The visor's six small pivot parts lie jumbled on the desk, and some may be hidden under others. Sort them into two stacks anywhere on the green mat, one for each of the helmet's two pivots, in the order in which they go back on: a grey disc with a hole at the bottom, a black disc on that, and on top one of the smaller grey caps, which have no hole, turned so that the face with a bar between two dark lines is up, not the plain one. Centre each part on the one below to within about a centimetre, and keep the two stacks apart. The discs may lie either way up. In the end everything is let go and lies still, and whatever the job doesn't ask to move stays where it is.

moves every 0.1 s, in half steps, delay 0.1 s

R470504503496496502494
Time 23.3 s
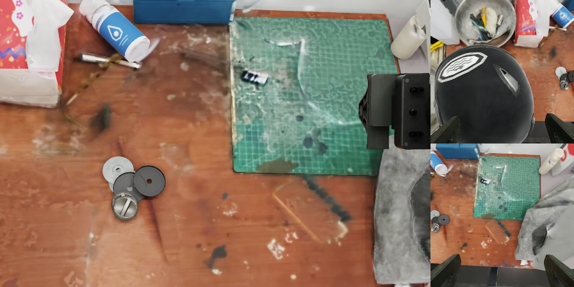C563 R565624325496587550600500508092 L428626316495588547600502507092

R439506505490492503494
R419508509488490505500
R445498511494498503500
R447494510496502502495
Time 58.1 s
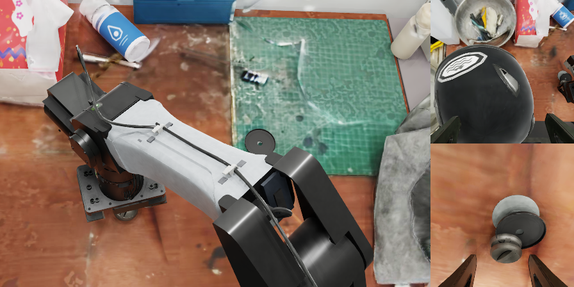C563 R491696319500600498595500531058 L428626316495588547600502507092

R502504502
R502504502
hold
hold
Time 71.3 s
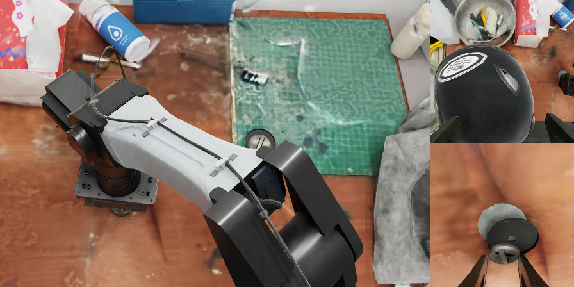C563 R490698321501600498600499492035 L428626316495588547600501507092

hold
hold
R495454508511500509484
R489408515520500520490
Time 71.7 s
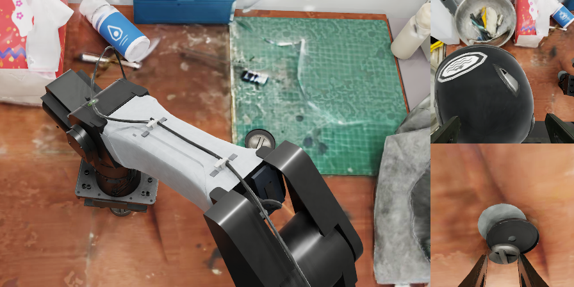C563 R490698321501600498600499492035 L428626316495588547600501507092

R515396513519500516490
R543394510513500511490
R562418505506498502490
R582454505500498498490
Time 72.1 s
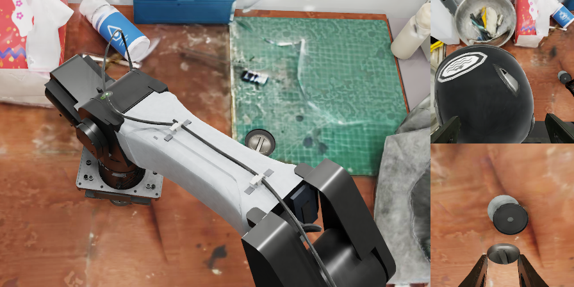C563 R492686321495600503600505492035 L428626316495588547600501507092

R590472504500498496490
R594476500500496496490
R588492501500496498490
R580504503500496498490
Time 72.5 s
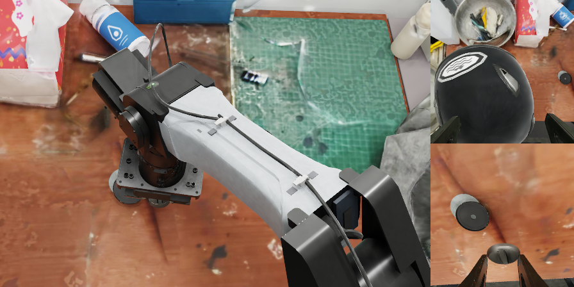C563 R505686320499600499600501491035 L428626316495588547600501507092

R570514502500494498490
R548506506504494500490
R525502512506494502490
R509502517510496505490
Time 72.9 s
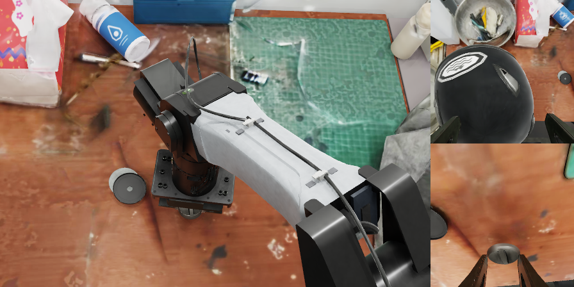C563 R515691319503600494600497491035 L428626316495588547600501507092

R504504518508498505490
R509508513
R509510513
R509514511
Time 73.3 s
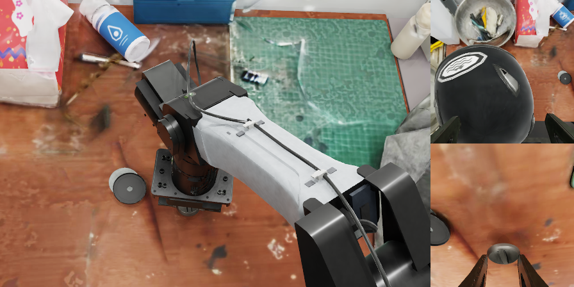C563 R514693321500600497600499492035 L428626316495588547600501507092

R511516509
R509516509
R509516511
R511510509
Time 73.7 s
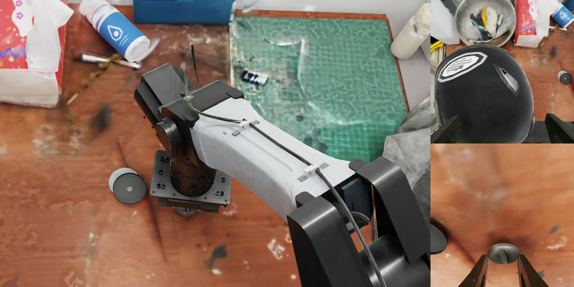C563 R513696321500600497600499492035 L428626316495588547600501507092

R511504507
R511500507
R511498507
R511498507
R511498507
R511498507
R511498507
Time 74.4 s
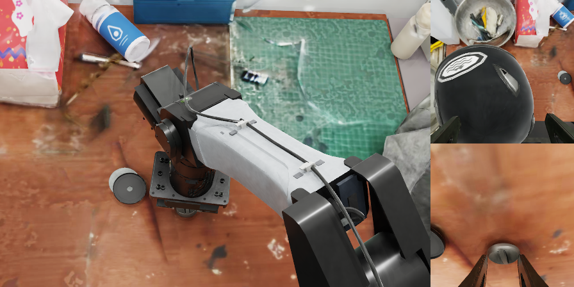C563 R514697321501600497600499492034 L428626316495588547600501507092

R509498507
R504498504
R502496502
hold
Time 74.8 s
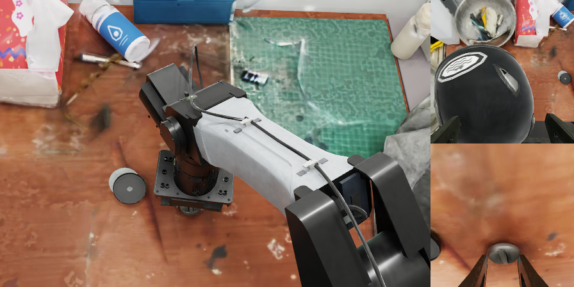C563 R515697322501600497600499492034 L428626316495588547600501508092

hold
R500496502
R502496502
R500496502
hold
R500496502
R500496502
R500496502
R500496502
R500496502
R500496502
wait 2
R500496502502500500532
R500498502502500500532
R500498502502500500519
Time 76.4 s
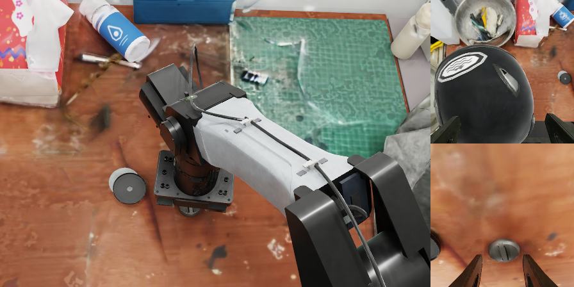C563 R515697322501600497600499493055 L428626316495588547600501508092

hold
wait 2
R495452510515500507500
R490404519529500516500
R478398520525484514500
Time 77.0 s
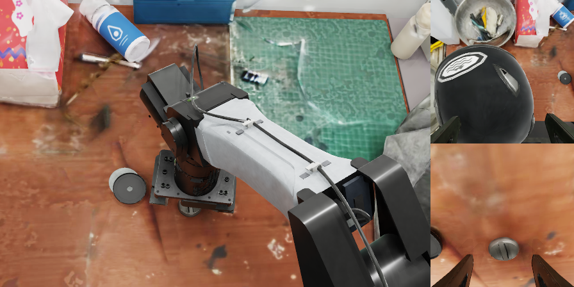C563 R514692323497600502600503493065 L428626316495588547600501508092

R471418514512468505500
R457456508501454494500
R445474507497448492500
R433492504495442490500
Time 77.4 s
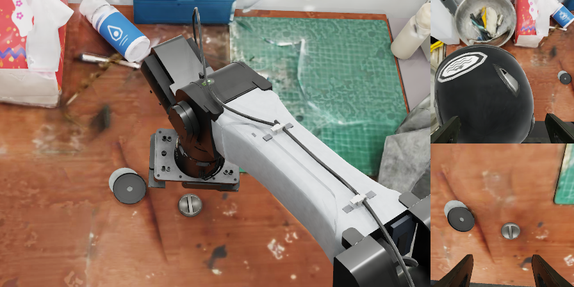C563 R511681325494600508600506506065 L428626316495588547600501508092

R432500502493442489500
R432504502493442489500
R431508504493442491500
R436518503493442491500
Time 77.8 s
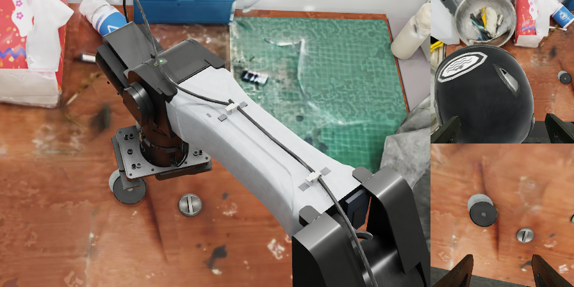C563 R501679326497600503594502533065 L428626316495588547600501508092

R442530501493442491500
R458540500495458494500
R470542501496474496500
R480538502496486496500
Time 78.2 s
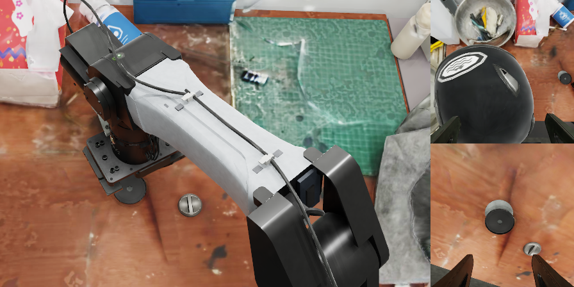C563 R495684326500600499584501555065 L428626316495588547600501508092

R482536502498490498500
R482534500498492498500
R484534499498494498500
R488538495494496496500
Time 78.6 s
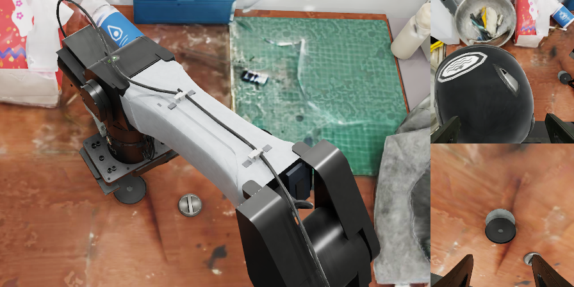C563 R493686328499600500582501557065 L428626316495588547600501508092

R491542491495496494500
R491542491495496494500
R493536489495496494500
R493530487494496496500
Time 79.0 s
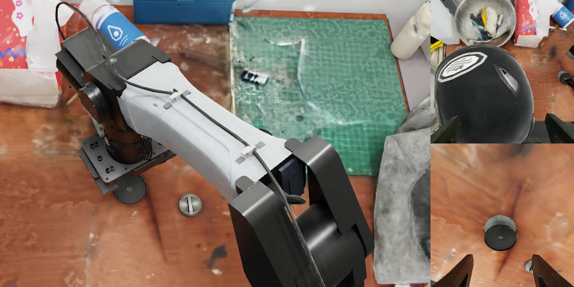C563 R492689329499600501582501557065 L428626316495588547600501508092

R493526487494496496500
R493524487494496496500
R493524487494496496500
R493524487494496496500
R493524487494496496500
R493524487494496496500
R493524487494496496500
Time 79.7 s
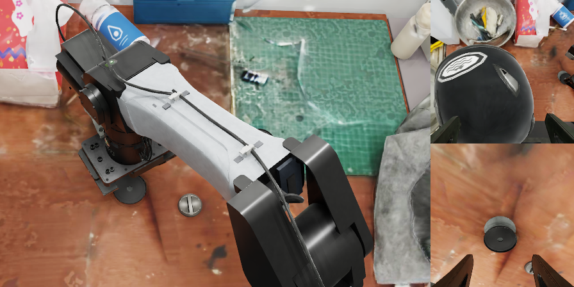C563 R492689329499600500582501557065 L428626316495588547600501508092

R493520489494496496500
R495512492
R498502498
hold
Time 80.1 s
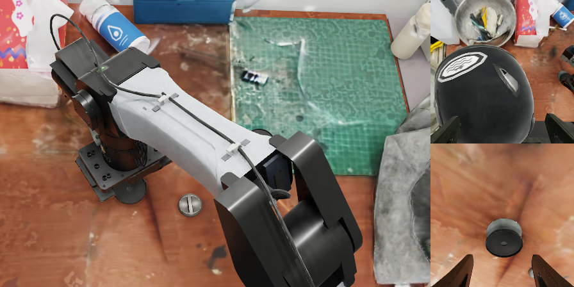C563 R492692327501600498581500558065 L428626316495588547600501508092

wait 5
R496498502
R496498502
R496498502
R496496502
R496496502
R496496502
R498496502
R498508500
R500516498
R502524496
R507530493
R509530489
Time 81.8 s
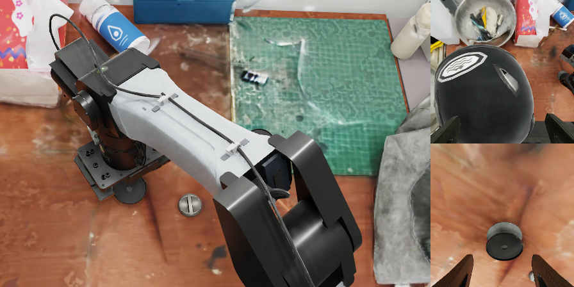C563 R491694328500600499581500558065 L428626316495588547600501508092

R509530489
R507528493
R507530493
R507524491
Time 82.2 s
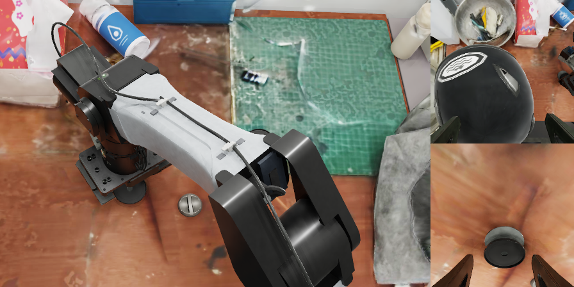C563 R491696328500600499581500558065 L428626316495588547600501508092

R509518491
R507514493
R507512493
R507512493
R507512493
R507512493
R507512493
